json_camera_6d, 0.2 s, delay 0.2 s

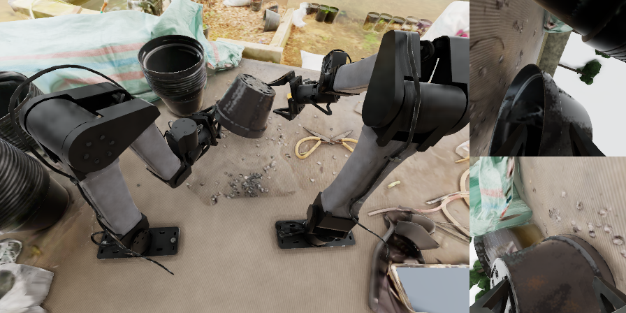R 135 -199 653, -77 -12 63, 31 80 52, 92. L -62 -133 617, 37 -72 58, -25 -68 -68, 45. Camera 555, 1 -52 -85
{"right": {"position": [0.135, -0.199, 0.653], "rotation": [0.563, -0.594, 0.575, 0.308, 0.796, 0.521], "gripper": 0.092}, "left": {"position": [-0.062, -0.133, 0.617], "rotation": [-0.894, -0.105, 0.436, -0.254, -0.683, -0.685], "gripper": 0.045}}

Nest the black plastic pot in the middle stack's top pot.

{"right": {"position": [0.147, -0.169, 0.677], "rotation": [0.620, -0.503, 0.602, 0.342, 0.864, 0.370], "gripper": 0.092}, "left": {"position": [-0.064, -0.134, 0.619], "rotation": [-0.897, -0.100, 0.430, -0.251, -0.686, -0.683], "gripper": 0.000}}
